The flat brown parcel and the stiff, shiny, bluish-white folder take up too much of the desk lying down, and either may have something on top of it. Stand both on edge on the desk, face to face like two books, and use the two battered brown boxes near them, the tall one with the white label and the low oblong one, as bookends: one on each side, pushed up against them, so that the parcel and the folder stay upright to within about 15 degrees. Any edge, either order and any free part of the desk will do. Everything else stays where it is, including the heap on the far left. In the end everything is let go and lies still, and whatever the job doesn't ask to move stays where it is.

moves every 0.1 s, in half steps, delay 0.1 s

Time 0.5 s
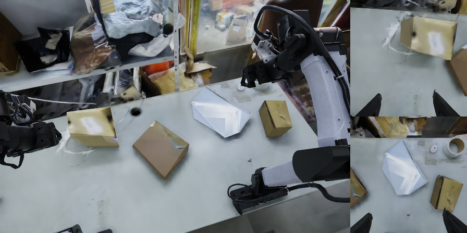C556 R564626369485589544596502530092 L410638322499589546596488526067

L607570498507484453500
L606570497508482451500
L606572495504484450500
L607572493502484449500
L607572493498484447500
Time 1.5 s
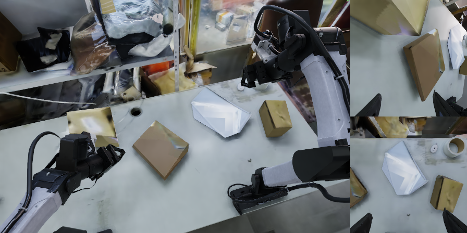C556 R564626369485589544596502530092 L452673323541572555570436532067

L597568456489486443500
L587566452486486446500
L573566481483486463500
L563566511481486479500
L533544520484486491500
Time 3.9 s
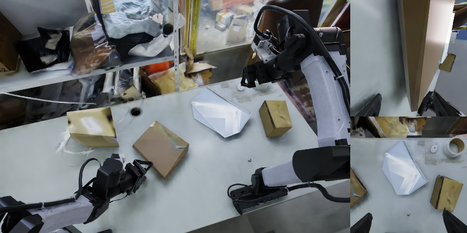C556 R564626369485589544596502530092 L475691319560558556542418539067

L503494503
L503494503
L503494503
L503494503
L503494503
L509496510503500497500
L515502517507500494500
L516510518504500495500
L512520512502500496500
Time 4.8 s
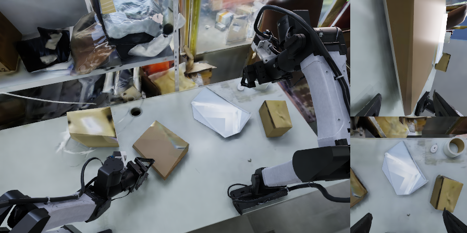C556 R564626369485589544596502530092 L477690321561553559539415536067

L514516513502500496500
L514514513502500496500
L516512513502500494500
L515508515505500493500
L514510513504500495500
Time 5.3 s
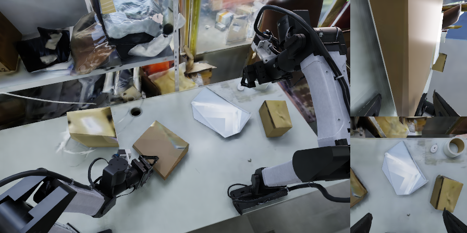C556 R564626369485589544596502530092 L481691325564547561535412531067

L513510510502500496500
L511510509502500496500
L509508508502500496500
L509510508502500496500
L509508508502500496500
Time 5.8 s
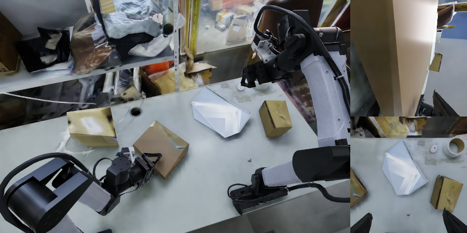C556 R564626369485589544596502530092 L484691328566542562532409528067

L508508508
L503506503
L500504500
L499504497
L499504497
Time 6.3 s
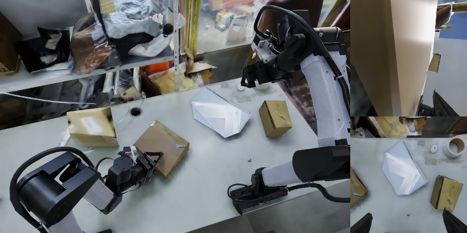C556 R564626369485589544596502530092 L485692329566540563530409527067

L499504497
L499504497
L499504497
L499504497
L499504497500500500460
L499504497500500500460
L498504499500500500460
L498500499500500500460
L498498499500500500460
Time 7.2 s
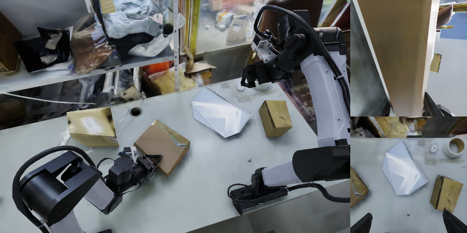C556 R564626369485589544596502530092 L486693329566541563530409528041

L498498499500500500460
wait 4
L498484499
L498472499
L500452500
L501436503
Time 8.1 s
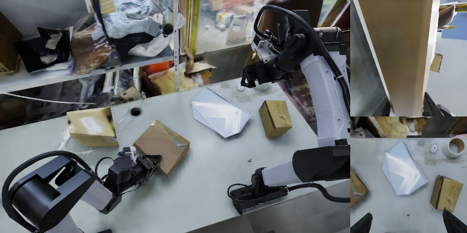C556 R564626369485589544596502530092 L485692328566544562532410530041

L505416515511496500490
L507398529517492505490
L509412551527482518490
L506434568533474529490
L494460571532468542490
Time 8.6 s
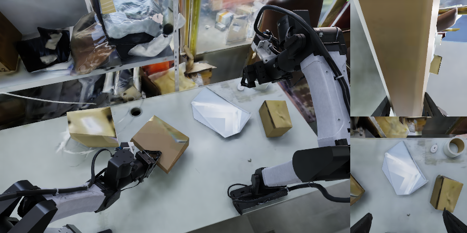C556 R564626369485589544596502530092 L486682330559548564538413531041

L479474569529464549490
L469476563527462555490
L462470558525462554490
L457462551525464554490
L452458547524464556490
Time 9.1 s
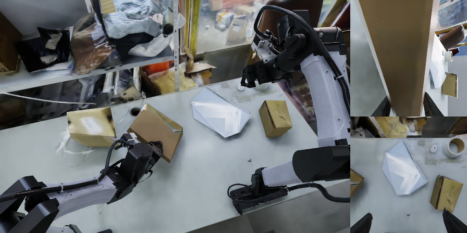C556 R564626369485589544596502530092 L483680339530555578559425530041

L450464542523464558490
L450468537523466559490
L449474533520466561490
L449478528519468562490
L452476525519468562490
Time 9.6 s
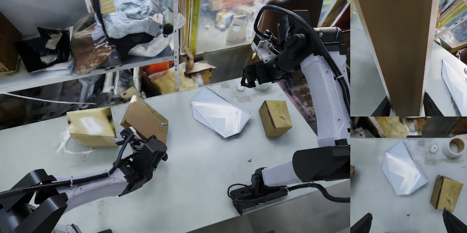C556 R564626369485589544596502530092 L475678344493552585578450537041

L454476522519468562490
L457468521519468562490
L458464517519468562490
L457462514521468563490
L457464510521468563490
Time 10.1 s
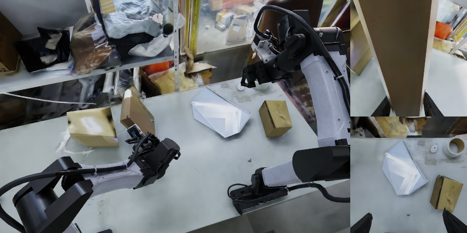C556 R564626369485589544596502530092 L470677347466540585585475546041

L448486500518474551490
L440508492513480536490
L447510486507486525490
L455516483498490525490
L469508491499490517490
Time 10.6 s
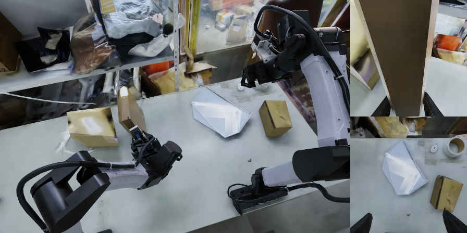C556 R564626369485589544596502530092 L465677348453524585585487551041

L472504495500490515490
L474504495501492513490
L474504494502492512490
L474506494499492513490
L473508493499490513490
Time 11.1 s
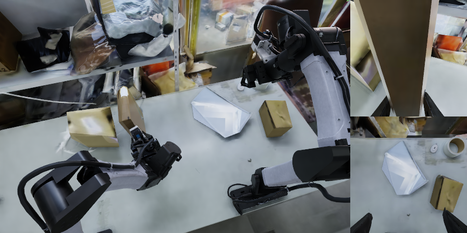C556 R564626369485589544596502530092 L464677348452523585585489551041

L474506494500490511490
L474506494500490511490
L476502494502492510490
L477502497503492508490
L476502496503490508490
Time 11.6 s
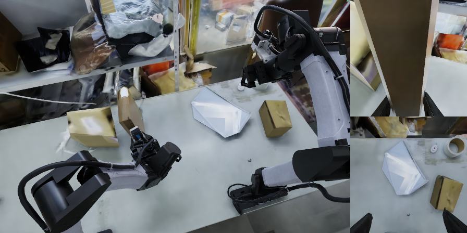C556 R564626369485589544596502530092 L464677348452523585585490551041

L474506494500490511490
L476504494501490509490
L478504495503492508490
L479502498504492506490
L478502495503492508490
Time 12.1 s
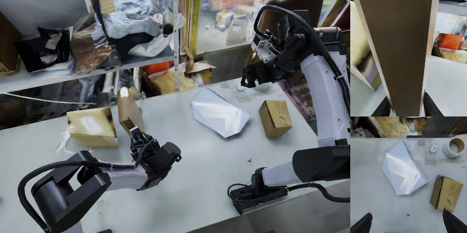C556 R564626369485589544596502530092 L464677348452523585585490551041

L474506494500490511490
L474506494500490511490
L476504494501492509490
L477502497503492508490
L478502495503492508490
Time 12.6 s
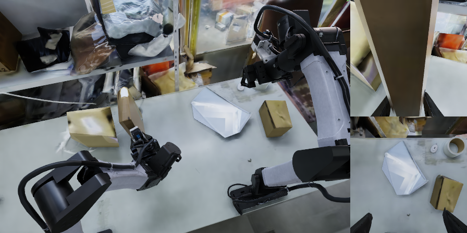C556 R564626369485589544596502530092 L464677348452523584585491551041

L476504494501492509490
L474506494501490509490
L476506494501490509490
L476504494502492510490
L477502497503492508490
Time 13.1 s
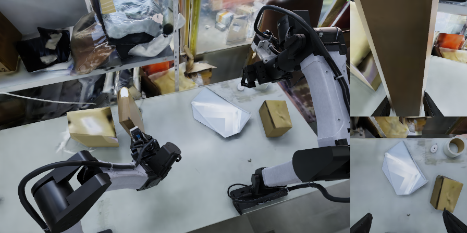C556 R564626369485589544596502530092 L464678348452523584585491551041

L476502494503492508490
L474506494500490511490
L474506494500490511490
L476504494501490509490
L477502497503492508490
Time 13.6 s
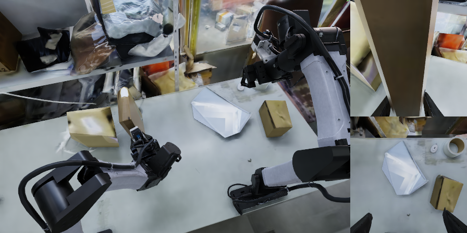C556 R564626369485589544596502530092 L464678348452523584585492551041

L479500498504492506490
L478502495503492508490
L476504494501490509490
L476504494501490509490
L478502495501490507490
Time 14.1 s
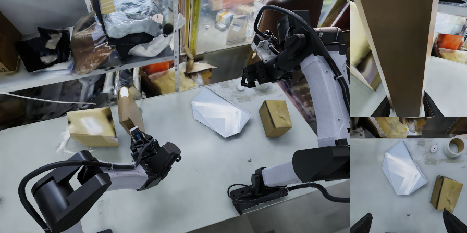C556 R564626369485589544596502530092 L464678348452523584585491551041

L479500498504492506490
L471504496504490506490
L460512492501490507490
L449522487499490508490
L449524487499490508490
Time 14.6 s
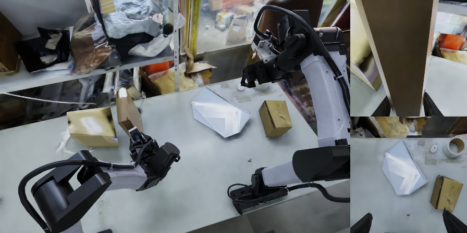C556 R564626369485589544596502530092 L462679347451523584585490552041

L459516489498492510490
L467516490498494510490
L469518491497494507490
L469522491496494509490
L471526492497494507490
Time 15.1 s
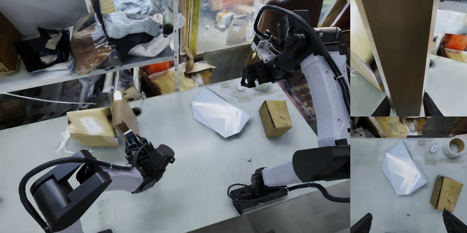C556 R564626369485589544596502530092 L458681346449523583584490554041

L473528491496494509490
L475528492496494509490
L477522493497494507490
L477516493497494507490
L479512493497494507490
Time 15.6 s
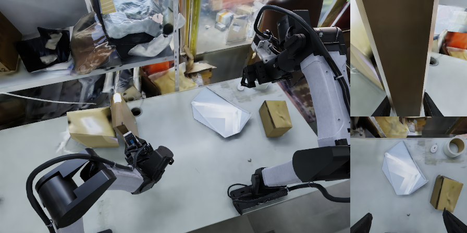C556 R564626369485589544596502530092 L457683346449523583584491554040

L479512493497496507490
L479512493499496508490
L479512493499494508490
L477512493496494509490
L477510493496494509490
L477510493497494507490
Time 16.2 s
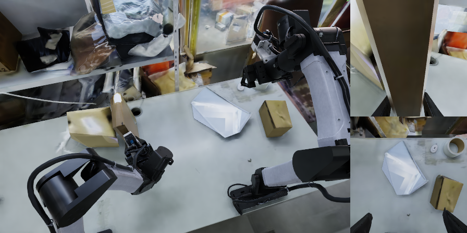C556 R564626369485589544596502530092 L457684346449523583584491554040

L479508493497494507490
L479508493497494507490
L478508495500494506490
L480506496500494506490
L481506494500494506490
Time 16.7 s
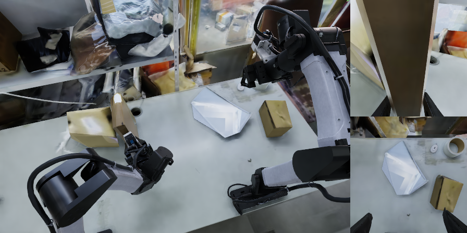C556 R564626369485589544596502530092 L457684346449523583584492554040

L479508493498494506490
L479508493498494506490
L481506494500494506490
L480506496500494504490
L481506494500494504490
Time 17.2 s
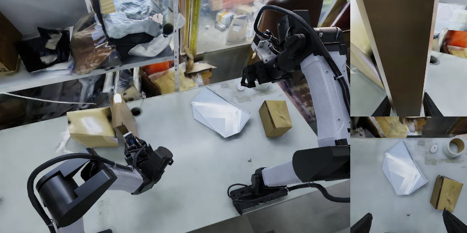C556 R564626369485589544596502530092 L457684346449523583584493554040

L481506494500494504490
L481506494500494504490
L481506494500494504490
L481506494500494506490
L483506495500494504490
L486504496500496504490
L486504496500496504490
L487504495500496504490
L489504495500496504490
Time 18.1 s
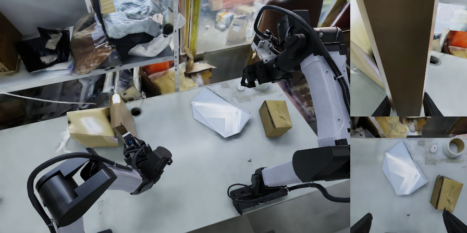C556 R564626369485589544596502530092 L456684346448523582583492555040

L489504495500496504490
L489504495500496504490
L489504495500496506530
L489504495500496506530
L489504495500496506525
L493506497
L494508498
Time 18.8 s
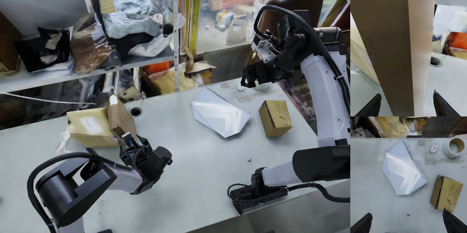C556 R564626369485589544596502530092 L455684346447522582583493556068

L494508498
L496508498
L496506498
L496506498
L507504483
L516500468
L526490463
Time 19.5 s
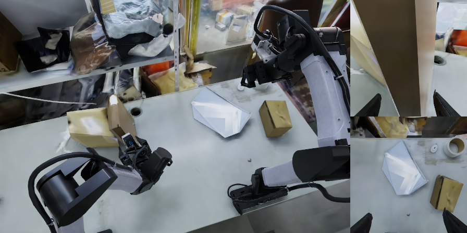C556 R564626369485589544596502530092 L454686344445522580582500557068

L541474470513500486500
L541468476517498479500
L542464477521498476500
L576460489516510487500
L609460498510520498500
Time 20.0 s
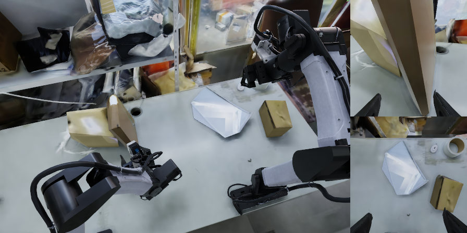C556 R564626369485589544596502530092 L458685335444523580583507556069

L635468509497530518500
L642482514486536538500
L642488519477538553500
L643488521470540566500
L641490525468544571500
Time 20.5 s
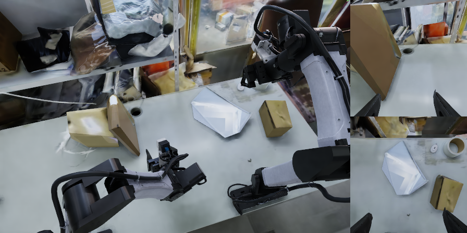C556 R564626369485589544596502530092 L485680338460520590591516537069

L645494527466546570500
L644500528465550578500
L651506529465552577500
L651508529469556578500
L651510527475558574500
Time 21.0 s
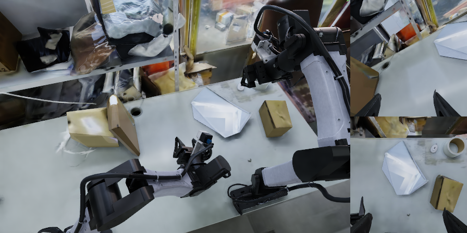C556 R564626369485589544596502530092 L515678346479522595583556506069

L650510526480562574500
L650512526484564574500
L648512525487566573500
L649510524492566570500
L647510523496568566500
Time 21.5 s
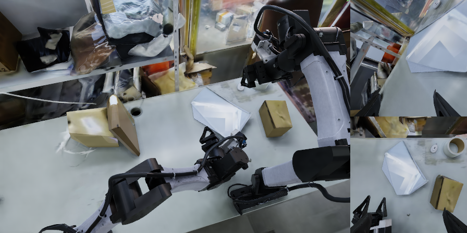C556 R564626369485589544596502530092 L538679352499525597554581479069

L642512523500570563500
L615546516501560550500
L590578508501550539500
L558570503500534526500
L535546500497522516500
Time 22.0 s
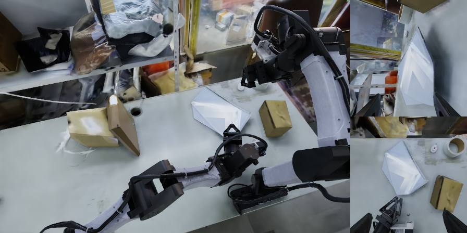C556 R564626369485589544596502530092 L558687355522529593518593467069

L525506502498514504500
L524484504500510496500
L520486504500508496500
L518488503500508496500
L518488503500508496500
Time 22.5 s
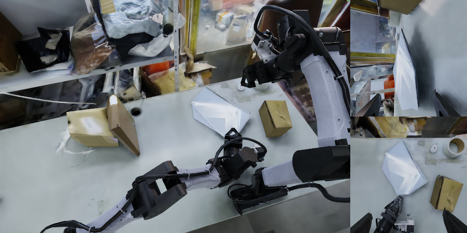C556 R564626369485589544596502530092 L559691355524531592510594466069

L518488503500508496500
L518488503500508496500
L518488503500508496500
L518488503500506496500
L518488503500506496500
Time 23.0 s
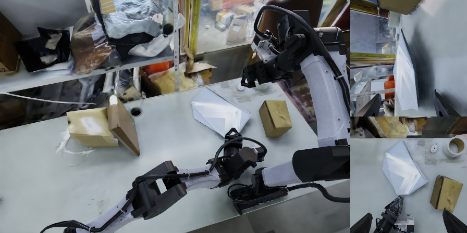C556 R564626369485589544596502530092 L559691355525531592509594466069

L518488503500506494500
L516490503500506496500
L516492503500506496500
L516492503500506496500
L516492503500506496500
L516492503500506496500
L516492503500506496500
L514494502500506496500
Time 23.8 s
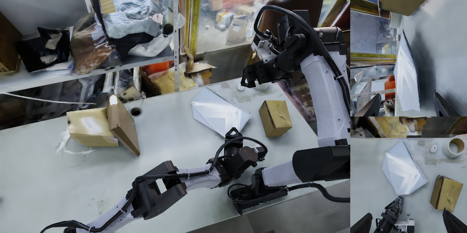C556 R564626369485589544596502530092 L560690355525530592510594466069

L510500502
L504504502
L502506501
L502506501
L502506501
